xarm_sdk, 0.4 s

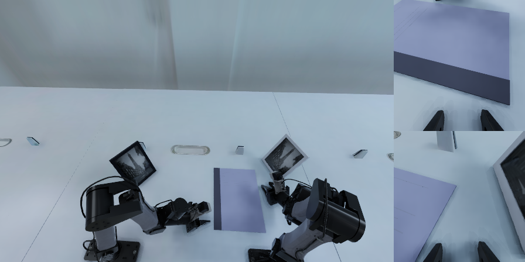R 302 -341 13, 80 33 -51, 37 -93 -2, 41. L 145 -47 13, 23 -82 -52, -96 -27 1, 42. Camera -105 -30 828, 68 5 -73, 5 -100 -1
right.set_servo_cartesian([302.1, -341.5, 12.7, -178.2, -59.5, 20.4])
right.set_gripper_position(379)
left.set_servo_cartesian([145.1, -46.8, 13.4, 179.2, -58.8, -73.6])
left.set_gripper_position(387)

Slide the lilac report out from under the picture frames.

right.set_servo_cartesian([302.4, -342.2, 7.1, -179.9, -58.7, 21.0])
right.set_gripper_position(388)
left.set_servo_cartesian([148.2, -47.7, 5.5, 179.5, -58.3, -71.9])
left.set_gripper_position(385)
